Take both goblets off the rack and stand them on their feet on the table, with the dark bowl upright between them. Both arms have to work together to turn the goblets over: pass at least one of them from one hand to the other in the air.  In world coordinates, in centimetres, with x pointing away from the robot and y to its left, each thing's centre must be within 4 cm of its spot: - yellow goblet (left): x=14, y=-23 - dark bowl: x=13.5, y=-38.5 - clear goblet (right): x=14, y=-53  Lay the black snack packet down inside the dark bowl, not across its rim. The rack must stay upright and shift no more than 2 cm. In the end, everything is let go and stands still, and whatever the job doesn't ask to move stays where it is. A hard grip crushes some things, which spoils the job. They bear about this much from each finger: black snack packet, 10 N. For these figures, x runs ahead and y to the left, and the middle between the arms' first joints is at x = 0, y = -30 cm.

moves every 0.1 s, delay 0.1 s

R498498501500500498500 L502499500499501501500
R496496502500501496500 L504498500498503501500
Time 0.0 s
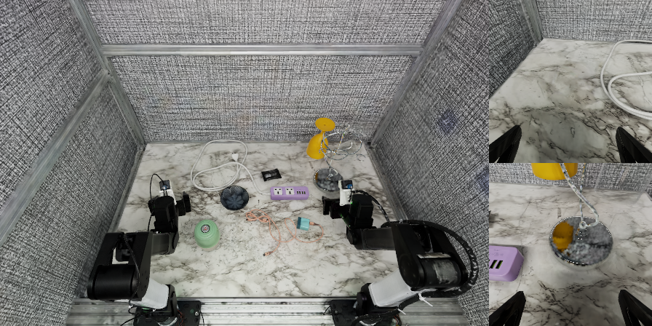C550 R587708377494548588600498507094 L426701376478539589597506522094

R490490505499502491492 L509494500496506503500
R486483509499504486492 L514488500494510504500
R484473515501506480488 L520481501493514506491
R485468517501508476492 L525479502490517507491
R487469516500510473488 L528484499487519509490
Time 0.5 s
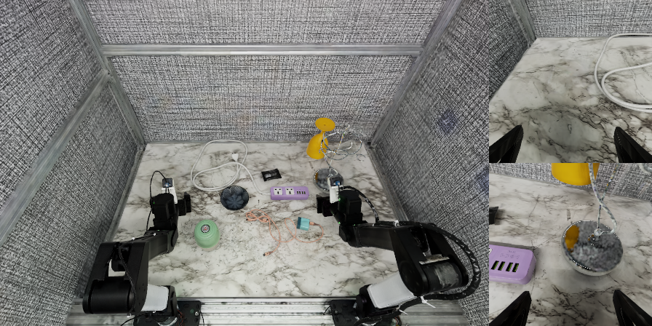C550 R578705379499550587599486509081 L429698376483543589598511513088

R490471513499511471492 L529489496484521509495
R491473512498512470488 L529492493483521510493
R492477511496512469492 L530492492483521510495
R492479511495512469488 L532493492484520509492
R492478510496512469492 L533493491484520509495
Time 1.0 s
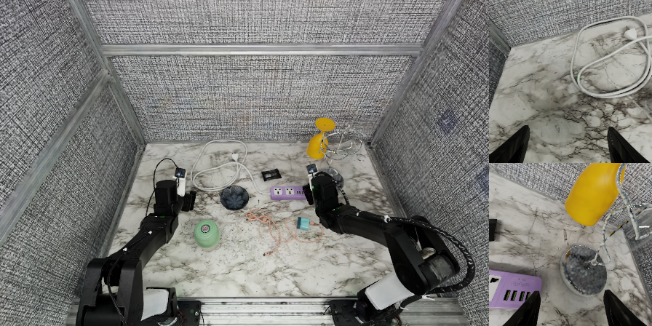C550 R567693386519546587589455503062 L439691377498555584597522488076

R491476509497512469488 L535495489486518508492
R490475509497512468492 L537497488487516507495
R489474509497512468488 L539501487487515507492
R488472509497511468492 L539503488488513507495
R489472509497511468489 L537505489489511507493
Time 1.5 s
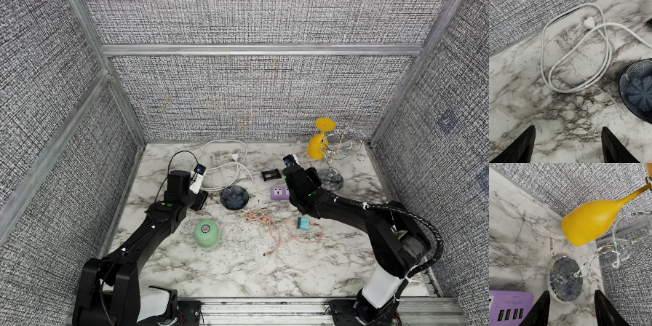C550 R558684392541537583569428498043 L455688374511567574589526462064

R490471510497511469493 L535505489490510506495
R496471514497510470493 L533506489491508506494
R500470517497510472500 L532507490492506506500
R506470523497509474500 L532510489494505505495
R508469528498508476500 L531512489495503504500
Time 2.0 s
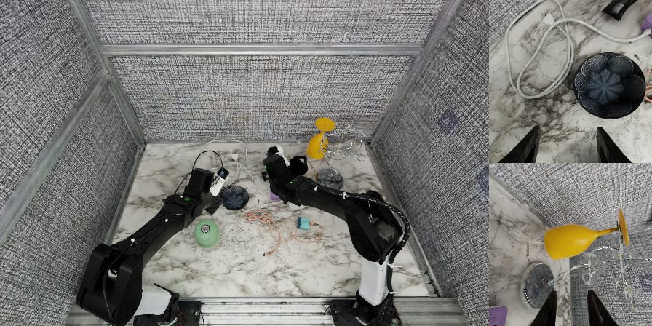C550 R552675399556523579542409496031 L471691370518575563579527445055

R512468533499507478500 L530512489496502503495
R515467535500508480500 L530511491497501502500
R511472525501506486500 L519505496
R508473523502505488500 L517503498499498501500
R506474520501504489500 L516501499499498501500
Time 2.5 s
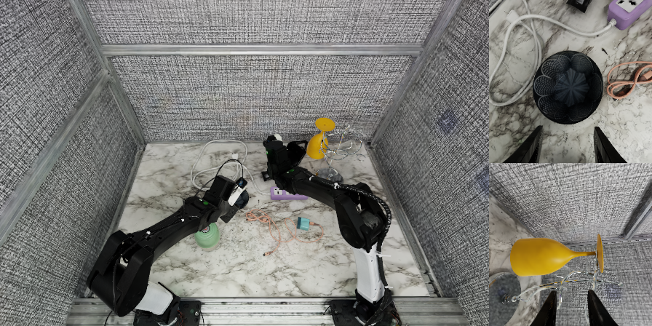C550 R555667411564510576518402498031 L483697364519580557574527438050

R506475523502505490500 L520502498
R507481517502504493500 L514502498
R508484514501504494500 L509502499499498501500
R506486511501504495500 L507500500
R505486512502503496500 L509500500500499501500
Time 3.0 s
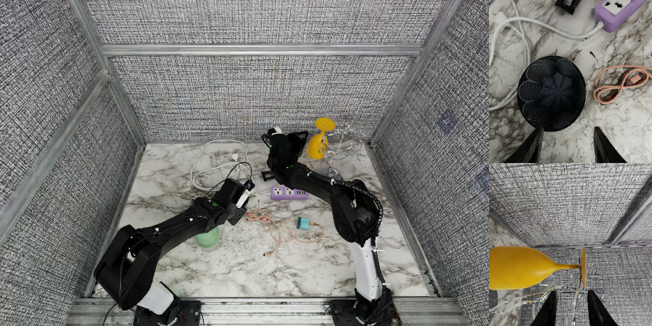C550 R556662417566503575507400498031 L489699363519581556573526437050

R505488511502503496500 L509500499
R506490510501503496500 L507500500
R505491509502503498500 L505499502500499501500
R504491509502503498500 L506499502500499501495
R504490509502502498500 L507499502500499501495
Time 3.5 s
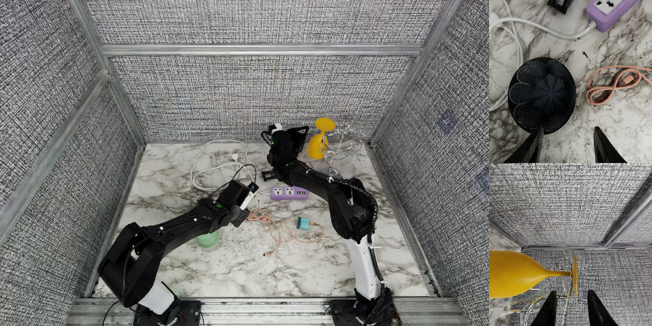C550 R557659421568499574501400498031 L492700361519581555572526436049

R504492508502502498500 L506499501
R504494506 L504499501
R503495505 L501498502
R503496504 L501497502
R502496504 L501498502
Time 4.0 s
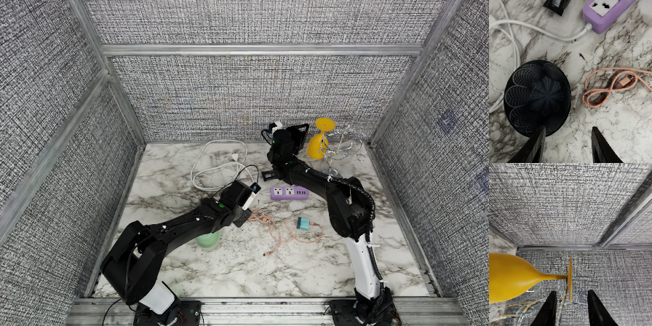C550 R557657422568498573498400498031 L494701361520581555571526435045

R502497504 L501498502
R502498503 L500498502
R502499502
hold
hold
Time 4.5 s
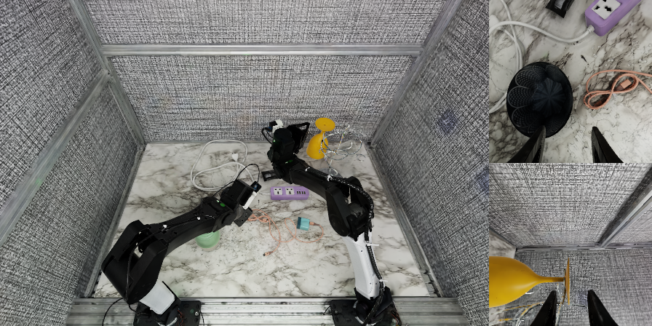C550 R558657423569497573499400496031 L494700362519581555572527436045

hold
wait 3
R502500501 L501502501
R504500502 L502505503
R510500506500501500500 L503510506
R514501509500502500500 L504514510
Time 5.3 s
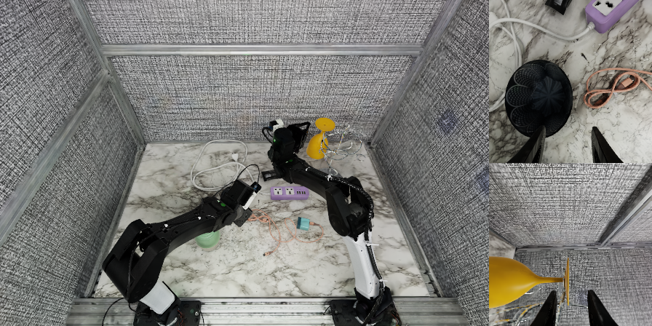C550 R558656423569497572499400496031 L494701362517582554572527436045

R519500513 L505517514
R521501515499502500500 L506519517
R519502516 L506518517502501498500
R515502516499500500500 L505517518502501498500
R510504514 L505513516503501498500
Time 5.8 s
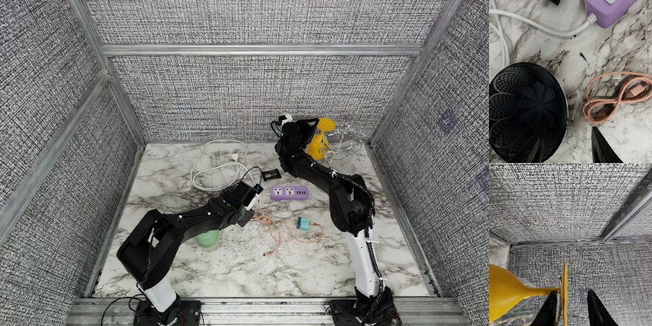C550 R568655428574496567500400494031 L495710365516583553572527436045

R505505513498499499500 L506510515503501497500
R502504510 L506505512503502497500
R500503508498498499500 L505502511502502497500
R499503505498497499500 L504500508502502497500
R498502504498497499500 L503499506502502498500
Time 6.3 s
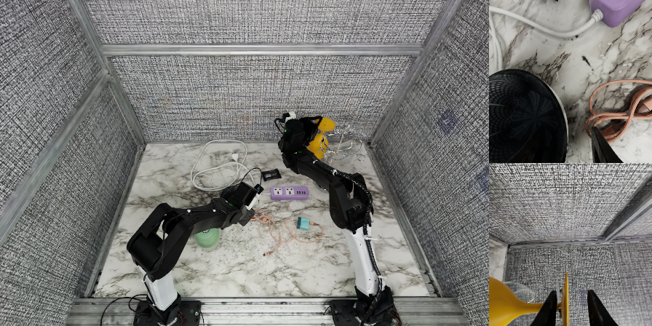C550 R571656431575496566500400494031 L496714369516583554572527437045

R497503504498497499495 L502499504501501498495
R497503503498497499495 L502499503501501498495
R497503503498497499493 L501499503501501498493
R498502503498498500493 L501500503501502499493
R498502502499499500493 L501500502501501499493
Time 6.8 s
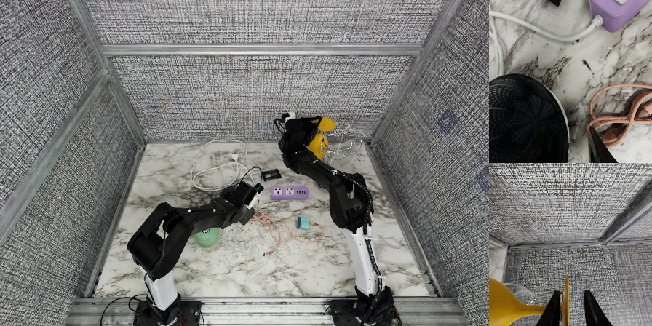C550 R571656432574496567499400496023 L497714370517582555573527437037

R499501501500499500493 L500501501500501499493
R500499500501500500493 L500501500500501500493
R500500500501500500494 L499502499499501500493
R500500499501500501495 L499502498499500501493
R500499499501500501495 L499502498499500500493
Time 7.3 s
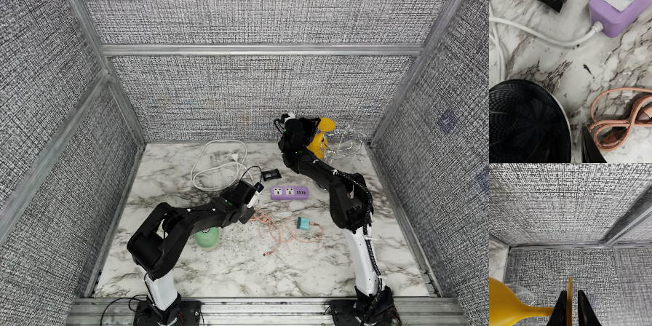C550 R570657432573497568499400497010 L497713370519581555572527436025

R500499499501500500495 L499502498499500501493
R500499499500500500495 L499502498499500501493
L499502499499500501493
L499502499499500501494
L499501499500500500495
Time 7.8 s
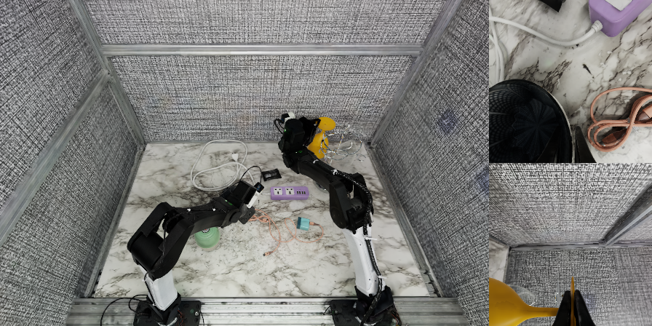C550 R570656432573497568500400496004 L497713370519581555572527436012

R500500499500500500507 L499501499500500500495
L499501499500500500495
L499502498499499500495
L499502498499499500495
R500498499 L499499498499499500507
